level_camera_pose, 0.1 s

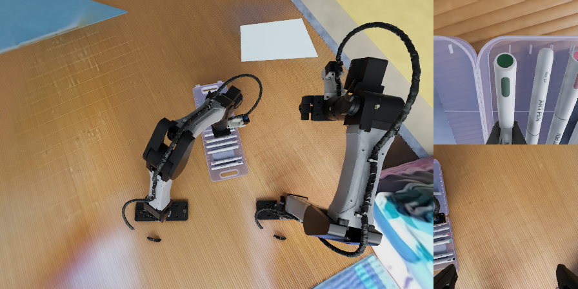R 292 578 296, 0 88 47, 100 -1 1, 93. L 10 855 327, 0 100 0, 22 0 -98, 11. Camera 878, 0 95 30, 100 0 0
R573645324500588547600499501093 L502714332500600500522500402011

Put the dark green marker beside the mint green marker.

L505705326507599509522507403004
